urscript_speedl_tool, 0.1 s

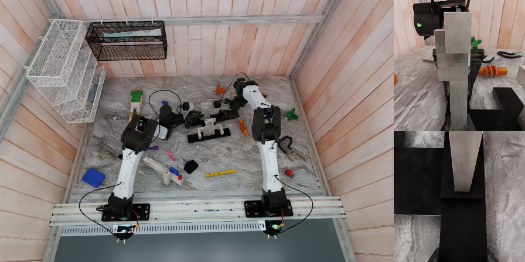R 120 952 622, -60 79 -13, -21 0 98, 40. L 13 896 598, 98 -1 21, 21 0 -98, 12. Camera 966, -1 87 49, 100 1 0

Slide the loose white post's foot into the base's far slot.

speedl(in_tool([0.000, 0.000, 0.000, 0.00, 0.00, 0.00]), a=5) # right
rq_move(255) # right
speedl(in_tool([0.011, 0.023, 0.031, -0.04, 0.03, 0.02]), a=5) # left
rq_move(192) # left
